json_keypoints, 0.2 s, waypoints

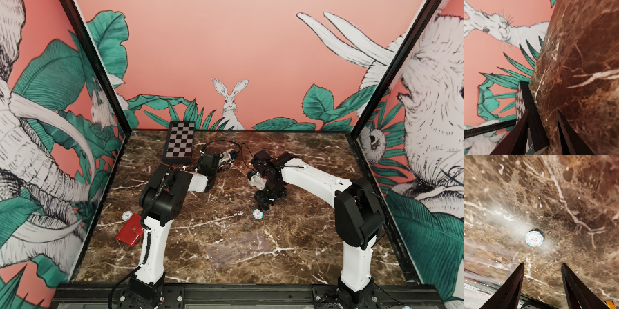R 294 -74 75, -3 7 -100, 60 -80 -7, 56. L 549 142 55, 90 1 -43, -40 -37 -84, 39. Camera -124 67 878, 64 -1 -77, 0 -100 2
{"right": {"points": [297.5, -82.4, 194.5, 271.4, -44.2, 77.5, 316.6, -104.7, 72.2]}, "left": {"points": [441.2, 141.1, 107.4, 537.6, 131.7, 30.7, 561.1, 153.1, 80.1]}}

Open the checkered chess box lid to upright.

{"right": {"points": [302.1, -67.2, 181.6, 269.2, -29.7, 66.2, 317.4, -86.5, 58.4]}, "left": {"points": [446.2, 138.5, 96.0, 543.5, 131.8, 20.3, 566.5, 149.6, 70.5]}}
